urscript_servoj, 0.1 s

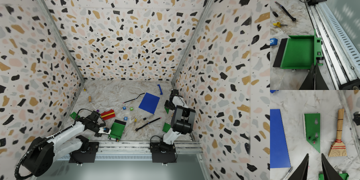R joints -17 97 64 -44 2 9, 329 -412 64, 21 -11 -97, -45 -89 1, 32. L joints -25 58 22 -44 45 78, 85 135 53, -18 -69 -70, -96 27 -3, 4. Camera -133 -52 872, 64 -3 -76, 0 -100 4
servoj([-0.2936, 1.6909, 1.1232, -0.7733, 0.0390, 0.1630]) # right
rq_move(169) # right
servoj([-0.4361, 1.0193, 0.3808, -0.7642, 0.7803, 1.3629]) # left
rq_move(244) # left

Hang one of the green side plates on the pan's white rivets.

servoj([-0.2955, 1.6865, 1.1264, -0.7620, 0.0348, 0.1536]) # right
rq_move(166) # right
rq_move(255) # left
